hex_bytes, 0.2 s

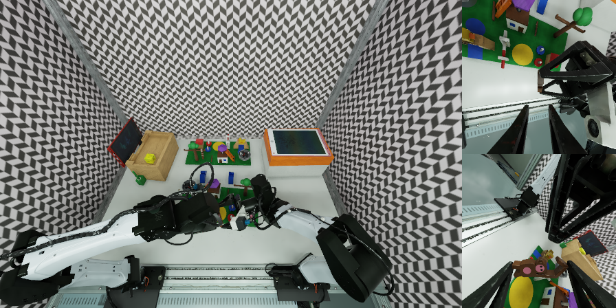R -44 631 222, -95 19 -24, -30 -68 67, 77. L -72 588 194, 32 89 31, 93 -36 6, 28. Camera 795, -1 77 64, 100 1 0

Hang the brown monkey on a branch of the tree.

8048058048038037F64778037FC7FE7F4804805B2E
